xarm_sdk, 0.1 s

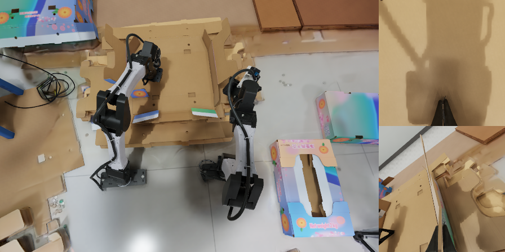R 337 -273 256, 93 0 -37, -19 -84 -50, 3. L 467 64 114, 35 -13 -93, -34 -94 0, 0. Camera -151 -29 1017, 36 -6 -93, -8 -100 3
right.set_servo_cartesian([337.5, -272.9, 256.1, -126.3, -51.7, -59.9])
right.set_gripper_position(26)
left.set_servo_cartesian([466.7, 64.4, 113.5, 179.8, -21.9, -19.8])
left.set_gripper_position(0)

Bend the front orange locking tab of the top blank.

right.set_servo_cartesian([339.4, -274.6, 270.2, -127.2, -51.2, -63.0])
right.set_gripper_position(0)
left.set_servo_cartesian([463.8, 62.5, 108.4, 180.2, -20.6, -19.9])
